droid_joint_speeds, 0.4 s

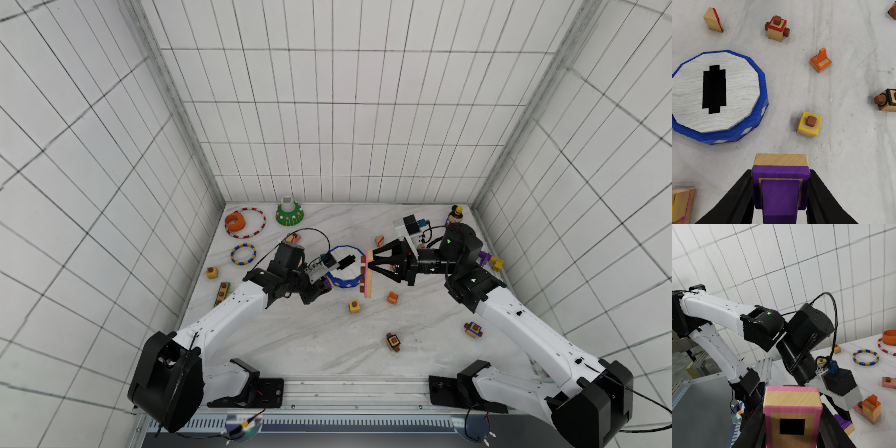R joints 35 65 54 6 -59 13, 212 -25 366, 4 100 -3, 96 -5 -29, 31. L joints -27 72 47 -27 26 25, 257 90 159, 30 -65 -70, -89 -46 4, 30. Camera -129 61 893, 65 0 -76, 0 -100 0

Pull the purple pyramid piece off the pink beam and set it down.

[0.00, 0.00, 0.00, 0.00, 0.00, 0.00, 1.00, -0.08, 0.39, 0.25, -0.40, -0.38, 0.45, 1.00]
